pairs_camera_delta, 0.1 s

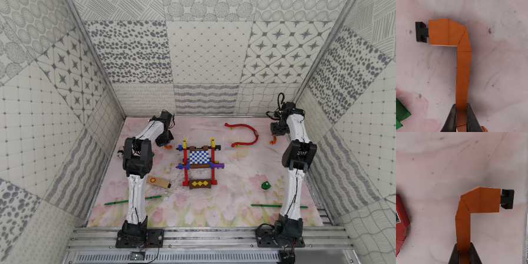R 479 14 1063, 1 42 91, 100 6 -4, 12. L -207 71 1040, -12 47 88, 88 -37 31, 12. Camera 881, 0 -64 -77

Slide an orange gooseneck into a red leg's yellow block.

R: position x=+0 y=-2 z=-2 rotation rx=+0.5 ry=+0.0 rz=+0.0 grip=-12 | L: position x=+20 y=-3 z=-14 rotation rx=+1.6 ry=-2.3 rz=-1.2 grip=-12
